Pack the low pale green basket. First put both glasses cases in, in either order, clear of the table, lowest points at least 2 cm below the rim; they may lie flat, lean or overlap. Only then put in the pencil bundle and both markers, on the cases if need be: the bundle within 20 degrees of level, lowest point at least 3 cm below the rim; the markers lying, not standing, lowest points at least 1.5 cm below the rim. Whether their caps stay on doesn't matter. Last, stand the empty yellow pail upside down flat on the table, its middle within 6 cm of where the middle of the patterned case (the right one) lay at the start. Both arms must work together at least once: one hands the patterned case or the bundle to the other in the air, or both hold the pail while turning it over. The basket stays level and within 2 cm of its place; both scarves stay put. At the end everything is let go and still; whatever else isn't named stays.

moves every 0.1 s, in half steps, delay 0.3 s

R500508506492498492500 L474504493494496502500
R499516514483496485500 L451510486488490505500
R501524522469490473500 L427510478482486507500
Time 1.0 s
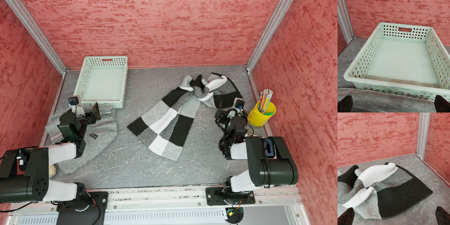C560 R575685371517517597598506482094 L406685368488527595599498513095

R501524530460486464500 L425502474482488509500
R503526526452480456500 L429496473482490507500
R503530516446476453500 L433496471482492507500
R506536502442474453500 L438496467480492507500
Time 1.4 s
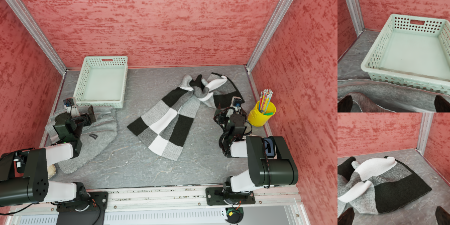C560 R575688373517525595599497484094 L397689365481535592598500521095

R506538492438472453500 L440498461478492505500
R509536480438468453500 L442496457478494503500
R513530473438468455500 L444496453480494503500
R518526463438466457500 L448496447480494501500
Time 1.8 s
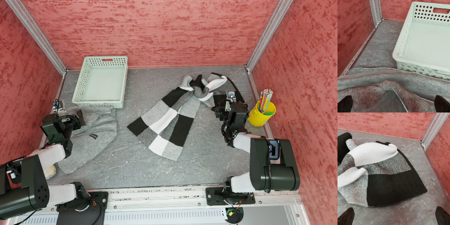C560 R576691377515544589596474497094 L385690359472544585596505529095

R518520457436464459500 L453498446480494499500
R520514449436462461500 L457494442480494497500
R523512441436462463500 L461490440480494497500
R525512431434460465500 L467490436480494495500
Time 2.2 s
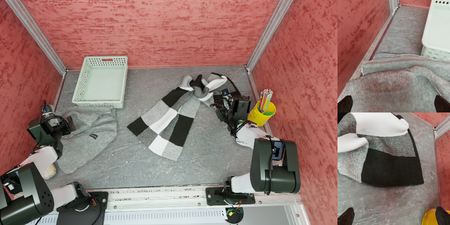C560 R578695375515565575587456521094 L374692350466554577593508536095

R528512425432460467500 L471490433480494495500
R532510421431460471500 L477492429480494491500
R534512418429458473500 L482492425482494491500
R536512412427458474500 L490490423482496489500
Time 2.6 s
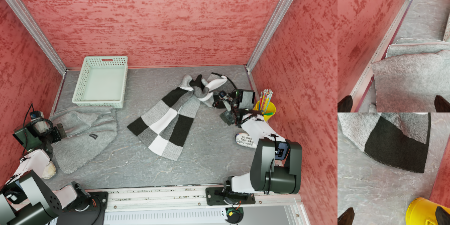C560 R582695370517580557572451548094 L367692339461563568590510542095

R536508410427458476500 L496488424485496487500
R532502413431460481500 L506486424487496485500
R530498415435462485500 L512486424487496485500
R526494421440464489500 L522486423489496483500
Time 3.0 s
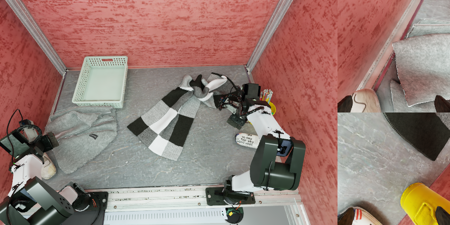C560 R587695361520591535555460573094 L362693325460571558587510549095

R524492425444468491500 L526486423489494481500
R519490433452472494500 L533486430491494480500
R515490441456476496500 L539484436493496480500
R512490449464480498500 L540484450497498482500
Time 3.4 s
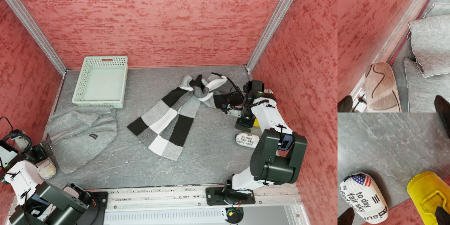C560 R592694353523596514538477590094 L362692312461578549583507555095

R510492454468484500500 L538484462499500486500
R506494462476490501500 L531486483500504490500
R503496470480494501500 L520486495502506494500
R501498476484496501500 L512484505502506498500
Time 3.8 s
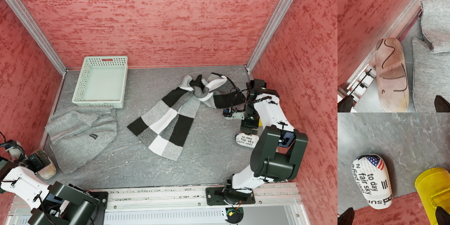C560 R594693347525597502527491596094 L366691300465584543579502561095

R501498480488498499500 L504480506504506500500
R503498482488498499500 L502480506504504502500
R501496482490498500500 L500480508504504502500
R501496482490498502500 L500482506504504502500
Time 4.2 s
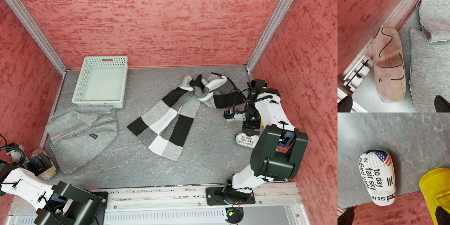C560 R595692346525597499525495597094 L368692299468585542580500561095

R501498482490498502500 L500482506504504502500
R501498482490500502500 L500482506504504502500
R501498482490500502500 L500482506504504502500
R501498482490500502500 L500480506506504502500
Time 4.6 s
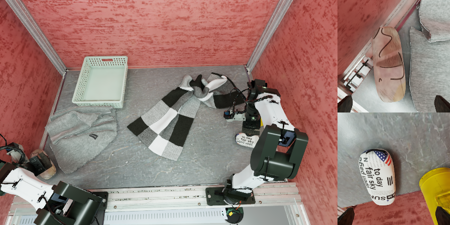C560 R595692346525597499524495597094 L368692299469585542580500560095

R501498482490500502500 L500484506504504502500
R501498482490500502500 L502490504
R501498482490500502500 L502494504
R501498484490500500500 L502494504
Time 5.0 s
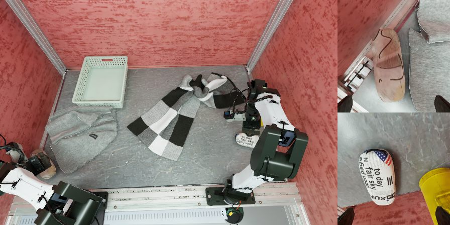C560 R595692346525597499524495597094 L368691299468585543580500560095

R500498490492500500500 L502494504
R500498494 L502494504
R500498496 L502494504
L502492504
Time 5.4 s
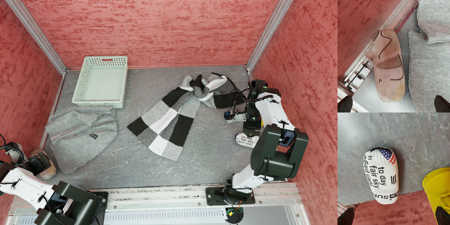C560 R595692344525597496525498597094 L368690299469585543580500559095

L500494504
L500494502
L500496502
L500496502
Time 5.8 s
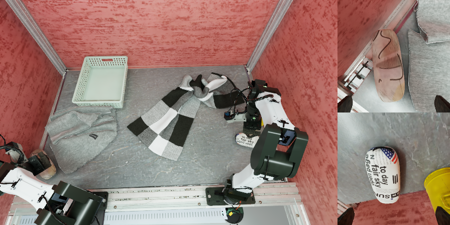C560 R595692344525597495525499597094 L368690299469585543580500559095

L500496502
L500496502
R502522492500498500500 L494520504506494504495
R507544482500496500500 L488544505508486508495
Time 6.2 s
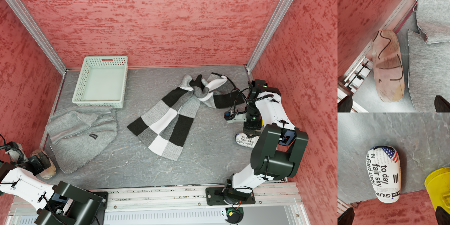C560 R595692344525597494525500597094 L368690299469585543581499559095

R511572475498494500495 L482572507512478511491
R513580473500494500495 L478586507512474509493
R515566487504494498494 L470570505511474513500
R512556499508496496500 L464552506509478514500
R512548507508496496500 L464542508507482514500
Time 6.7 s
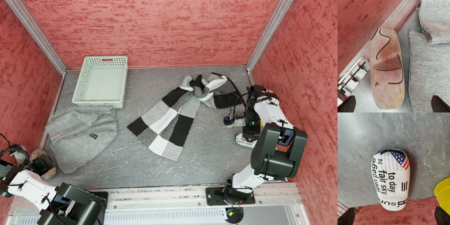C560 R596699340524597490523504597091 L369697300466583545578498562086

R510546506506498498500 L468538508503486512500
R508538504 L474532505502490510500
R506534502 L478526501502490508500
R504530498 L482524499502492508500
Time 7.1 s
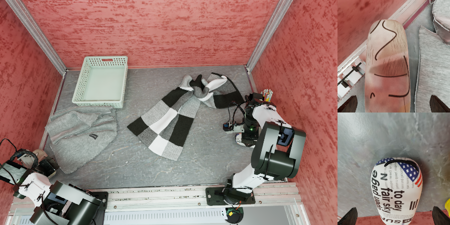C560 R597707338525596492522503598087 L367707301461580545573497568084

R502530496 L488526497500492506500
R502530494 L492528496498494504500
R502528494 L494528498498494504500
R502528494 L494528496498494504500
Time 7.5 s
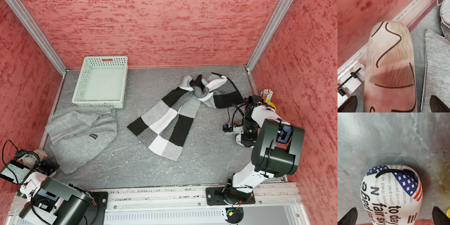C560 R598711339525596493521502598087 L364710302458579546572498569084

R500524494 L496526496498494504500
R500518494 L496518494498494504500
R500514492 L498514494498494504500
R500512492 L500512492498494502500
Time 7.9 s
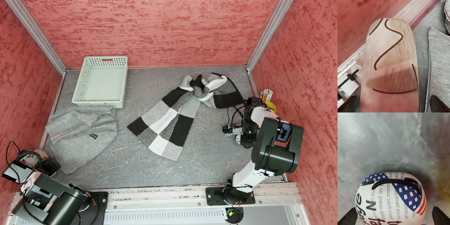C560 R598714339525596493521501598087 L364713303458578546572498569084

R498512490 L502514492
R498512490500500500495 L502514490498494500495
R498512490500500500495 L502514490496494500495
R498510492500500500490 L502514490496494500490
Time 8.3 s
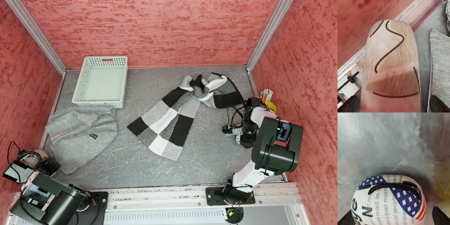C560 R598715339526596494521501598087 L363713303457577546572499570084

R498508492500500500490 L502514490496494500490
R498508492500500500490 L502514490498496500490
R498508492500500500490 L502514490498496500490
R498508492500500500490 L504514492498496500490
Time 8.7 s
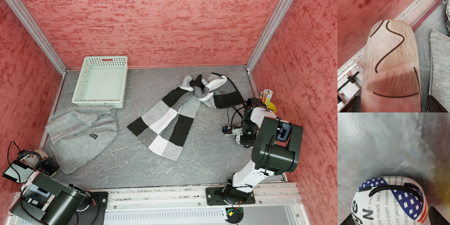C560 R598715339526596494521501598076 L363713303456577546572499570074

R498508494500500500490 L502512494498496500490
R500506496500500500490 L502512492498496500495
R498506494500500500495 L502512492498496500495
R500506496500500500495 L502512492498496500495
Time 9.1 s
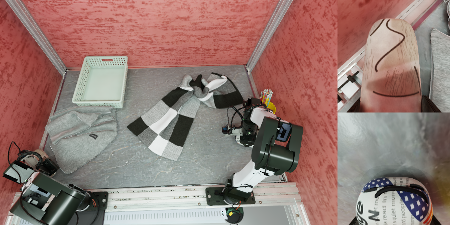C560 R598715338526596493521501598064 L363713303456577546572499570064

R498506494500500500495 L502512492498496500505
R500506494500500500505 L502512492
R498506496 L502512492
R498506494 L502512492
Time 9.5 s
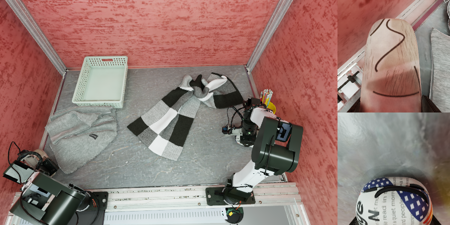C560 R598715338526596493521501598064 L363713303456577546571499570064

R498506494 L504512492
R500506496 L506510492
R500506496 L508512492496498496500
R500506494 L508512492496498496500
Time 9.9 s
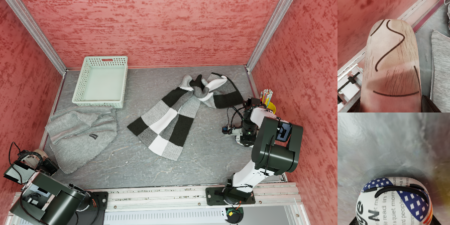C560 R598715338526596493521501598064 L362713303455576546571499570064

R500506494 L508512492494498496500
R498506496 L508512492494500496500
R498506494 L508512492494500496500
R500506494 L508512492494500496500
R500508494 L508512492496500496500
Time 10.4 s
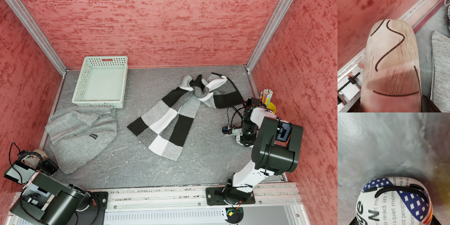C560 R598715338526596493521501598064 L362713303454576546571499571064

R500506494 L508512492496498496500
R498506496 L508512492496500496500
R498506494 L508512492494500496500
R500508494 L508512492494500496500
R500506494 L508512492494500496500
R498506496 L508512492494498494500
R500506494 L508512492494500496500
R500506494 L508512492494500496500
R498506494 L508512492494500496500
R498506494 L508512492494500496500
R500506496 L508512492494498496500
R500508494 L508512492494500496500
R498478498 L512482493494500496500
R498450500502502502500 L518452493496500496500
R475420513506518504500 L523412521498510496500
R455396530512536507500 L521380553502520496500
R430404541514554509500 L517376599506534496500
R410426534511566513500 L520390623506540494500
R399448517505574514500 L531410640506542492500
